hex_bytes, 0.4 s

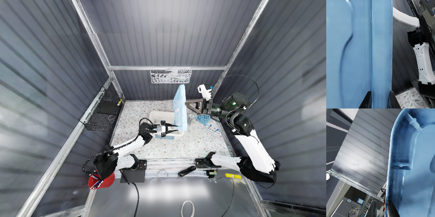R 111 316 283, -98 -11 17, -1 85 52, 14. L 79 521 266, 95 -29 -13, 2 47 -88, 20. Camera 902, 0 77 63, 100 0 0

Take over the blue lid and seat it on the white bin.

7AB7F06B684178E85ADA28058027FF802806808FFF
